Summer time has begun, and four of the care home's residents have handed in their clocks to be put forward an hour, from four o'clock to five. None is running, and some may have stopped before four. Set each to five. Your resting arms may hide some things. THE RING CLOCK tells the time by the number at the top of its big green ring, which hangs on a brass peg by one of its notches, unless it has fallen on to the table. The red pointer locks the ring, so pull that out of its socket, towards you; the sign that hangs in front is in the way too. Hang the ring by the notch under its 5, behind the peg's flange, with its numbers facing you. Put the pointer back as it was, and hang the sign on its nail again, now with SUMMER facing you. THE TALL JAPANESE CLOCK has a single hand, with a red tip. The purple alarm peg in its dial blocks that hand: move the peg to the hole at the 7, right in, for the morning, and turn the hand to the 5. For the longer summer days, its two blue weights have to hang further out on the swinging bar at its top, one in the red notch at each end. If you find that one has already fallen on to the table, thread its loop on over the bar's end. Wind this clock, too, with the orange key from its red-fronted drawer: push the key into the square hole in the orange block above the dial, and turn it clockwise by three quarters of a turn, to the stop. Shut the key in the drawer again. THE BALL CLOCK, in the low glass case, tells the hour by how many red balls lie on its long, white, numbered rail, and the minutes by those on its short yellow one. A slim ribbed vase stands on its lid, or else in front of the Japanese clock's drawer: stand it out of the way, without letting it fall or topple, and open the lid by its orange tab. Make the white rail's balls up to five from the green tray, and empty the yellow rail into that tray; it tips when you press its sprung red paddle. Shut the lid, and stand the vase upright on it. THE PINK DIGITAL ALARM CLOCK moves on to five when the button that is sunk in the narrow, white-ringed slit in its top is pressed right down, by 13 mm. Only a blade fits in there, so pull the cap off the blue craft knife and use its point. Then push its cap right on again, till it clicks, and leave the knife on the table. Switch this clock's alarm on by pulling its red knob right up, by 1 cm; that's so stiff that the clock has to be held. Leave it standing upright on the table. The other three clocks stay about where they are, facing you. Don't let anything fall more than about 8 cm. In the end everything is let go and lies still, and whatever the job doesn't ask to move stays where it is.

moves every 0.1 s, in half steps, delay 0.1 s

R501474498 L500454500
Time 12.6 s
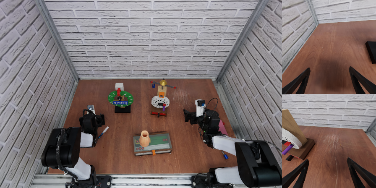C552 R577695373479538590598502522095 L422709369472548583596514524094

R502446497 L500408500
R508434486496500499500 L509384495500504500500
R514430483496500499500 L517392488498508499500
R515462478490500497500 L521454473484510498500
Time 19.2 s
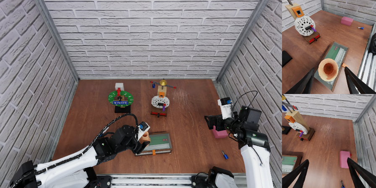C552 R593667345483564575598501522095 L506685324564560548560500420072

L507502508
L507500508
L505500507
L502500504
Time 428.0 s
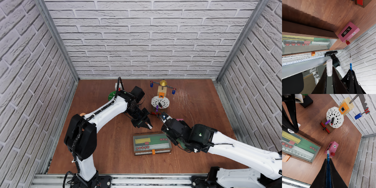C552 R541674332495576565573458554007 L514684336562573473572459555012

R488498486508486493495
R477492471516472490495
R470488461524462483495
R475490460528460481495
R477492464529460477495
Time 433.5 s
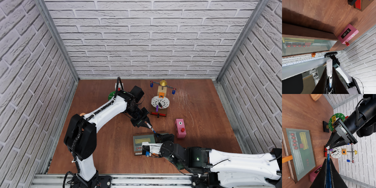C552 R518674322455548576505417556007 L513685338562575475572459556012

R494510508 L505496491
R495510506 L507496488495504496490
R498508503 L508494486494504495490
R498508503 L508494486494504495490
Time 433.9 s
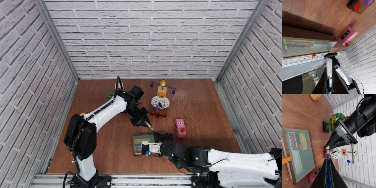C552 R517675323455548576505417556007 L512685338561575476572459556012

R498508503 L508494486494504495490
R498508503 L508494486494504495490
R498508503 L507494488494504495490
R499506502 L502500497
L495504509
L495504509
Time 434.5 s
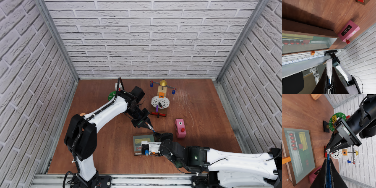C552 R517676324455548575505417556007 L514684335563572472572458555012

L495504509
L495504509
L495504509
L497504508
L498504509
L498504509
L498504509
L498504506
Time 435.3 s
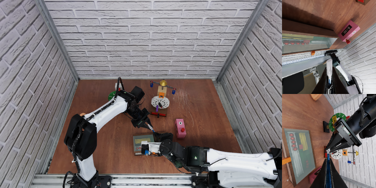C552 R517676324455548575505417556007 L514684335563572472572458555012

L498504506
R500498500 L499504504
L499504504
L499504504
L499504504
L499504504
L499504504
L499504504
L498502503
R500496500 L498502503
R500496500
R500496500
R500496500
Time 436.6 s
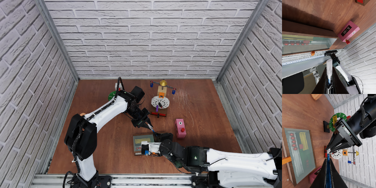C552 R517676324455549575504417556007 L514684336563572472572458555012

R499496502
R499496502
R499496502
R499496502
R498496503
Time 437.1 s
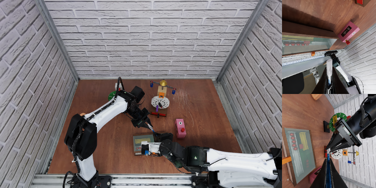C552 R517676324456549575504417556007 L514684336563573473572458555012

R498498506
R497500508
R498500506
R496500502
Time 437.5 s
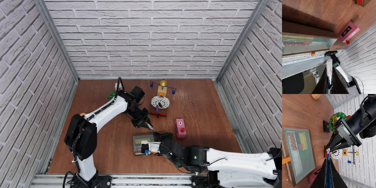C552 R517676324456549575504417556007 L514684336563573473572458555012

R496498502
hold
R496498502
hold
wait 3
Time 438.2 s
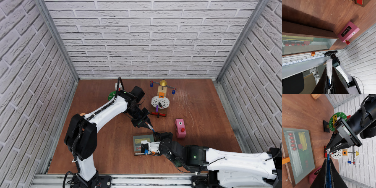C552 R517676324456549575504417556007 L514684336563573473572458555012

hold
hold
hold
hold
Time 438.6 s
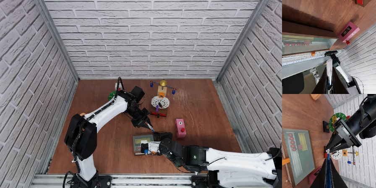C552 R516676324455548575505417556007 L514684336563573473572458555012

R500502500
hold
R500504503
R500506503
R501506506
R501508506
R499508507
R499510507
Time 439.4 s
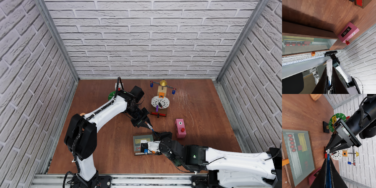C552 R516676325455548575505417556007 L513684337563573473572458556012

R501510506 L502500497
R502508504 L504500495
R503508502 L504498495
R503508502 L505498494
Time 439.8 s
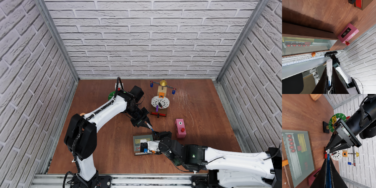C552 R516676326455548575505417556007 L513684337563574474572458556012

R503508502 L504498495
R503508502 L504498495
R503508502 L504500495
R504508501 L502500494
R503508500 L503498492
R503506500 L503498492
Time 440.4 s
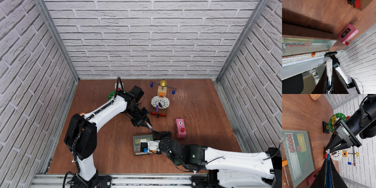C552 R516676326455548575505417556007 L513685337562574474572458555012

R503506500 L503498492
R503506500 L503498492
R503506500 L503498492
R503504500 L503498492
R503504500 L502498494
R503504500 L502498494
R503504500 L502498494
R503504500 L502498494
R503504500 L502498494
R504504498 L502498494
R505504494 L502498494
R506502492 L502498494
R507502491 L502498494
R506502492 L501498496
R504504495
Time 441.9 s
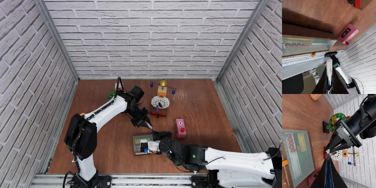C552 R516676325455548575505417556007 L513685337562574474572458555012

R504504498
R503506500
R503506500
R502506501
R502506501
R502506501
R502506501
R502506501
R502506501
R502506501
R502506501
R502506501
R502506501
R502506501
R502506501
R502506501
R502506501
R503506500
R504506498
R505504497
R507504495
R506504492
R507504491
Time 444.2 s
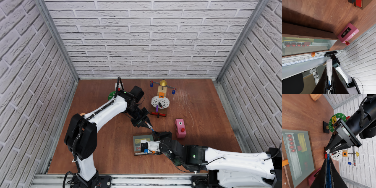C552 R516676325454548575505417556007 L513685337563573473572459555012

R508506493
R508508496
R508510496
R507512498
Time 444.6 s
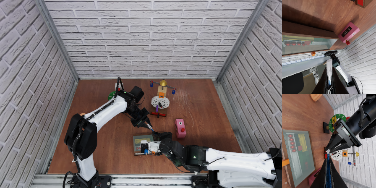C552 R516676325454548575505417556007 L513684336563573473572459556012

R506512499
R506512499
R506514502 L502500504
R505514504
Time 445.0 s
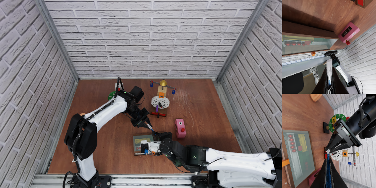C552 R516677325454548575505417556007 L514684335563572471572459556012

R503510502 L497504510506498502490
R503510502 L497504510506498502490
R503510502 L498504509506498502490
R503510502 L497502508506498502490
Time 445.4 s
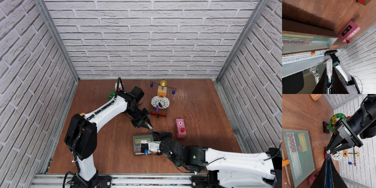C552 R516677325454548575505417556007 L514684336563572472572459556012

R503508500 L497502508505498504490
R503508500 L498502506
R503506500 L498500506
R503506500 L498500506
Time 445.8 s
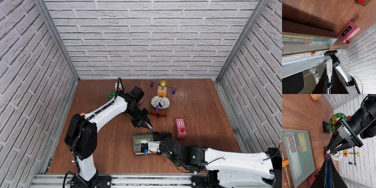C552 R516677325455548575506417556007 L514685336563572472572459556012

R503504500 L498500506
R504504498 L498498506
R504504498 L499498504
R504504498 L499498504
R504502498 L498498506
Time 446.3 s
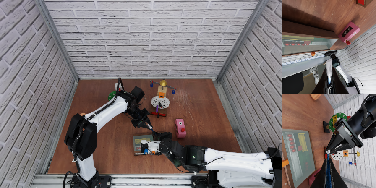C552 R516678325455548575505417556007 L514685336563573472572459556012

R503502500 L498498506
L498498506
L499498504
L498498503
L498498503
L499498504
R502504504 L498498503
R500506510 L498498503
R499506514 L498498503
R496508518501500496495 L498498503
R496508518 L497496500
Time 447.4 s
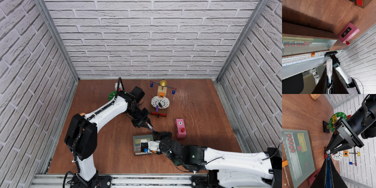C552 R516678327455548575507418556007 L514685337563573474572458555012

R497508520 L497496498
R499506514 L498496496
R500504513 L499494494
R503504510 L502494491
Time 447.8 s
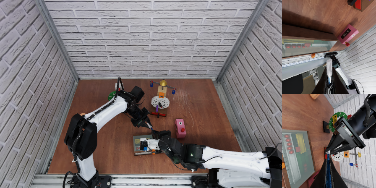C552 R515679328455548575506418556007 L513685338562574475572458555012

R503504510 L502494491
R502500504 L502494491
R502496497499502494495 L502496491
R502492491 L502496491
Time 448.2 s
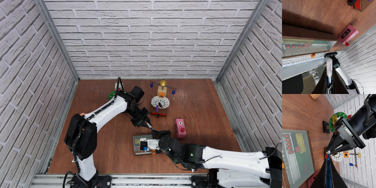C552 R515679328455548575506417556007 L513685338562574475572458555012

R503486487495502496495 L502496491
R503488490 L502498494
R505490494 L504498498
R505492497 L503500502
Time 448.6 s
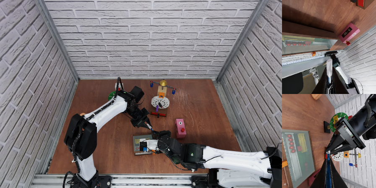C552 R515678327455550574504419558007 L513684336562573473572460556012

R504494498 L503500502
R504494498 L503502502
R504494498 L503502502
R504494498 L502502504
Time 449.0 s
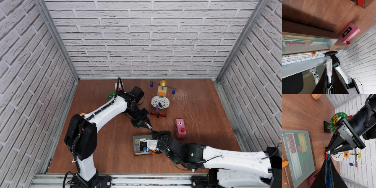C552 R515678326456551574504419558007 L513684336562573473572460556012

R503494500 L502502504
R502496501 L501502506
L498502506
L498504506
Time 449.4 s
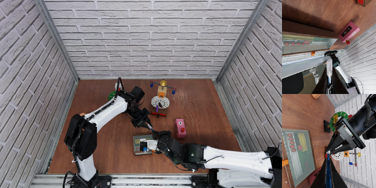C552 R516677326456551574504419558007 L514684336563573473572459556012

L498504503
L498504503
L498504503
L498504503
L498504503
L498504503
L498504503
R498498499502500501523 L498504503
R498498499502500501523 L498504503
R496496499502500501517 L498504503
R487486500501498508500 L498508503
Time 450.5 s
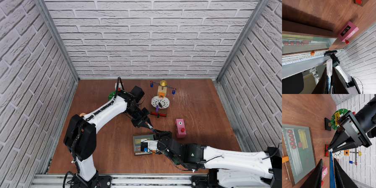C552 R518679326460553575501419558028 L514683336564572474572457555011

R483484499501498511500 L498512503
R483484499501498511500 L498512503
R492470478503498510500 L498512503
R502460458501498508500 L499512502
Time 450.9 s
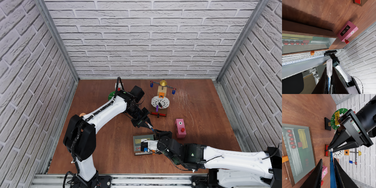C552 R517679326459552575502419558028 L514683336564572474572457555011

R513450441501498506500 L499512502
R525442439 L499512502
R531444441 L498510503
R537452443501508498500 L499510502
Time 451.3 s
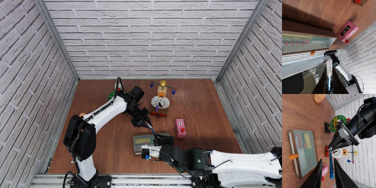C552 R518671315454550573503418558028 L514683336563573473572458555011

R534470466501508496500 L499508502
R530484488501510496500 L499506502
R525494504502510497500
R516490505501506498500
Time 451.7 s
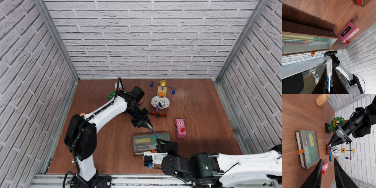C552 R520669310456551574503418558028 L514684336563573473572458555011

R512488504
R509488505
R506486502
R502488501
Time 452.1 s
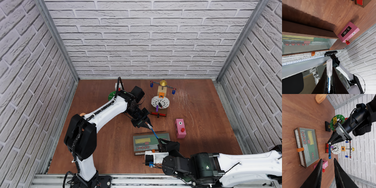C552 R522668310457551575503418558028 L514684336563573473572459555011

R500494500
hold
hold
hold
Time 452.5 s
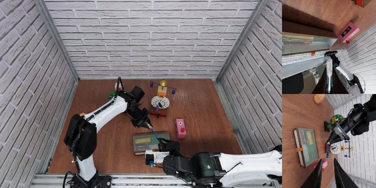C552 R522667311457550575504418557028 L514684336563573473572459555011

R524502511492512504500 L474512497508512503490
R550502524483522509500 L445524495515524510490
R548500523483520509500 L444524494514524511490
R555502523479522511500 L431526491517528514490
R558510520473524512500 L423528488522536515490
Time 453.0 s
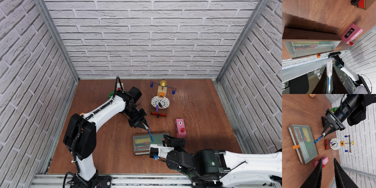C552 R529665315463552577515422560028 L507688337557577473578458546011

R546514516475518506500 L434522486516530512490
R550514514474520510500 L426520487520532513490
R554514515472520513500 L421518487523536513490
R544514512476516511500 L433512485519532512490
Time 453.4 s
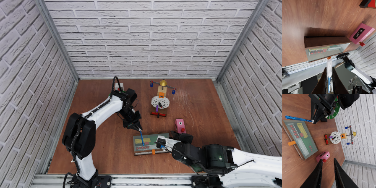C552 R538666320471558576529430565028 L497694336547583471587461531011

R549512513476518514500 L428506491523534513490
R547514514474518517500 L422506495526538513490
R537514511476516514500 L432504492523532510490
R541512512476516517500 L426508497521534512490
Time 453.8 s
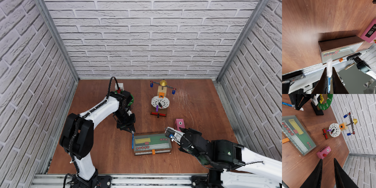C552 R549665324478562575545438565028 L486698336538588472593465514011

R541512512477516520500 L423510501526538513490
R535512510479514517500 L436506500521532512490
R537510511481514521500 L428508507523532513490
R536512513480512525500 L425510515526536513490
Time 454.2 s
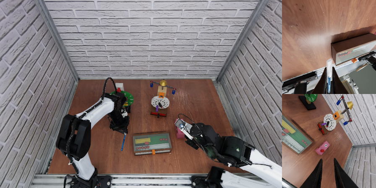C552 R557665327481566573558448562028 L477701336528592474595470498011

R531512512483510522500 L436508513523532510490
R529512512485508522500 L431510522527534511490
R526512513486506524500 L429510528529538512490
R522514515487506520500 L439506526525532510490
